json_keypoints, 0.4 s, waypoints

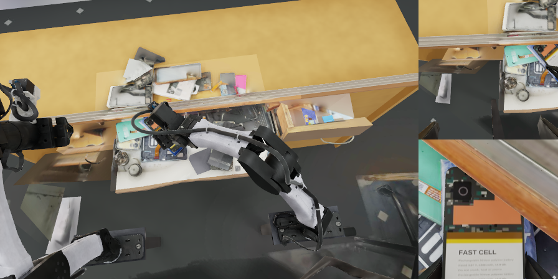R 366 115 25, 39 36 -85, 62 -78 -5, 72. L 280 355 302, 45 1 -89, -2 -100 -2, 90. Camera 6 -10 873, 35 -2 -94, -11 -99 -2
{"right": {"points": [318.9, 71.0, 126.3, 337.1, 150.6, 27.1, 394.4, 78.7, 22.6]}, "left": {"points": [226.2, 354.5, 409.8, 279.0, 300.1, 301.6, 280.8, 410.4, 303.3]}}

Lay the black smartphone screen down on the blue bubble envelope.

{"right": {"points": [318.5, 70.6, 126.2, 332.5, 154.8, 27.0, 397.6, 73.1, 22.0]}, "left": {"points": [227.1, 354.2, 409.0, 280.1, 299.6, 300.7, 281.4, 411.4, 302.7]}}
